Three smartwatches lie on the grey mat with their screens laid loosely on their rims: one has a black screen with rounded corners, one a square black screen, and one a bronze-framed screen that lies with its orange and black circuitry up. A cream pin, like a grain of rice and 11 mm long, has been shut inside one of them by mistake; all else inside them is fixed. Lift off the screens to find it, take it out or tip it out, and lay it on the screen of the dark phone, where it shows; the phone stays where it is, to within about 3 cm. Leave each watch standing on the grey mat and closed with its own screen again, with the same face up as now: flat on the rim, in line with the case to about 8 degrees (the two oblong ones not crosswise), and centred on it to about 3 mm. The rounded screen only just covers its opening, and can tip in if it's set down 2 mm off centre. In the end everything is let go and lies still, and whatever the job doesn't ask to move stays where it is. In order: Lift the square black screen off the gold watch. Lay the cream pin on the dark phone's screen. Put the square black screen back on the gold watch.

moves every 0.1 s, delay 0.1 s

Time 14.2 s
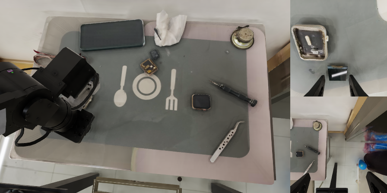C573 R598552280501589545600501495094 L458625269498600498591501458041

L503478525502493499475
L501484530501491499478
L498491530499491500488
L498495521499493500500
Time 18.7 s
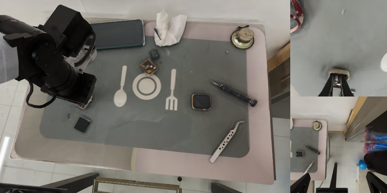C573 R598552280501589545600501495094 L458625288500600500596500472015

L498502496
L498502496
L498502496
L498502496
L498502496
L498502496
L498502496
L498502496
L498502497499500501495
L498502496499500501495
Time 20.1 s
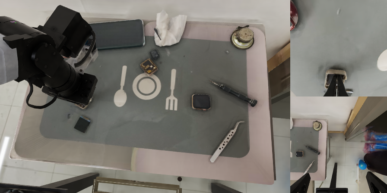C573 R598552280501589545600501495094 L459625287503600500596497472003

L495501498499500503500
L495501498499499503500
L495501498499499503500
L495498498499499503500
L495495498499499503500
L495489498499500503500
L496484498
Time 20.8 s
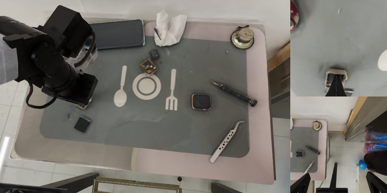C573 R598552280501589545600501495094 L459625287502600500596498472000

L497480498
L502476503
L507475510504499497500
L510476513506499495500
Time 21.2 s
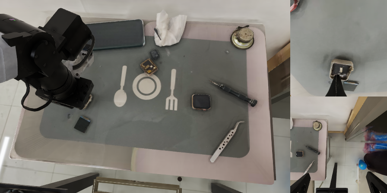C573 R598552280501589545600501495094 L455624283495600494596503471000

L510479512506499495500
L510481512507500494500
L511481514507500494500
L511482514507500494500
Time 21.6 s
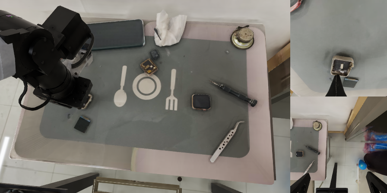C573 R598552280501589545600501495094 L455623283494600493596503471000

L511483514507499494500
L510485512506499495500
L508491508504500496500
L506497503501500497500
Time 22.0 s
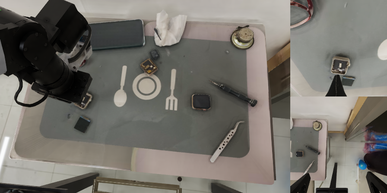C573 R598552280501589545600501495094 L457619286497600499596502471000

L503500500
L503501500
L502501501
hold
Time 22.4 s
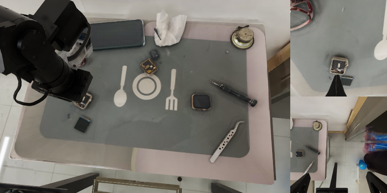C573 R598552280501589545600501495094 L457618286499600499596501472000

hold
hold
hold
hold
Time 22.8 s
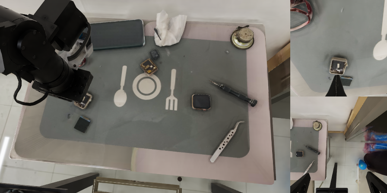C573 R598552280501589545600501495094 L458618287499600499596500472000

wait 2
L501504499500501500512
L502508498500503500512
L502513497500503501508
L500516495499503501500
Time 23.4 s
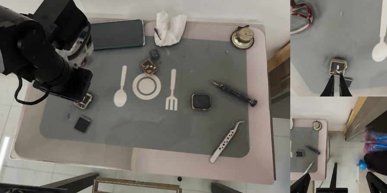C573 R598552280501589545600501495094 L458618288500600501596500472011

L498519493497503502500
L498515492497503502500
L498514493497503502500
L498514492498503501500
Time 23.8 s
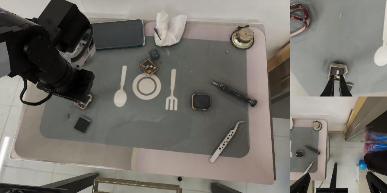C573 R598552280501589545600501495094 L459621288501600501596500471011

L498515492498503502500
L498514491497502502500
L498512493497502502500
L498510492497502502500
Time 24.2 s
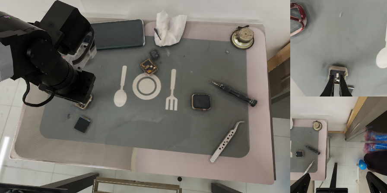C573 R598552280501589545600501495094 L459623288501600502596500470011

L498510492497502502500
L498509491497502502500
L497510491497502502500
L497510491497502502500
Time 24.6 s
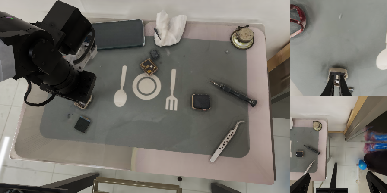C573 R598552280501589545600501495094 L459623288501600502596500470011

L497509491497502502500
L497509491497502502500
L497509490497502502500
L497509490497502502500
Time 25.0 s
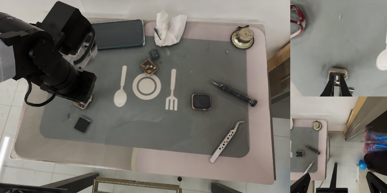C573 R598552280501589545600501495094 L459624288501600502596500470011

L498507492497502502500
L499504496
L499502498
L499502498
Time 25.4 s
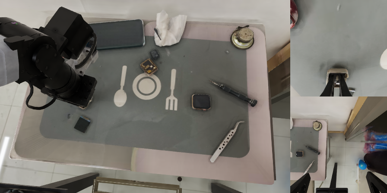C573 R598552280501589545600501495094 L459625287500600500595500469011

L499502498
L499502498
L499502498
L499501498
L499501498
L499501498
L499501498
L500501498
L500502498
L499502498
L499502498
L499502498
L499502498
L499502498
L499502498
L499502498
L499502498
L499502498
L499502498
L499502498
L499502498
L499502498
L499502498
L499502498
L499502498
L499502498
L499502498
L499502498499500500495
L499502498499500500495
L498502498500500501495
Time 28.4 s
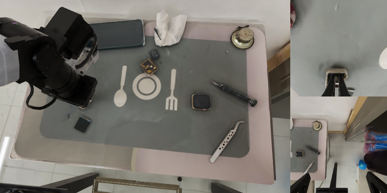C573 R598552280501589545600501495094 L459625286501600500595499468006

L496502499
L496502499
L496502499
L496502499
L496502499500499502508
L496502499
L496502499
L496502499
L496502499
L496502499
L496502499
L496502499
L496502499
L496502499
L496502499
L496502499
L496502499
L496499499
L496496499
L496490499
L496484499
L496480499
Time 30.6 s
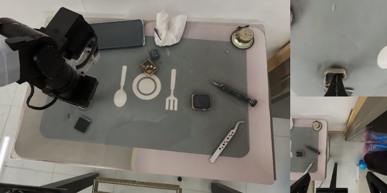C573 R598552280501589545600501495094 L459625286501600499595499468003

L497476501
L501475507503499499500
L503475511505499498500
L504478511506499498500
